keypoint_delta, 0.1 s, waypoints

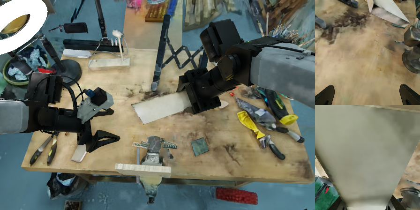R 81 474 287, -43 89 16, 34 32 -88, 53. L -114 524 234, 82 55 15, 29 -18 -94, 91. Camera 570, 2 87 50, 100 -2 0

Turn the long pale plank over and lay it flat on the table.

R447529515543535457527498468 L498490495495516501504483517
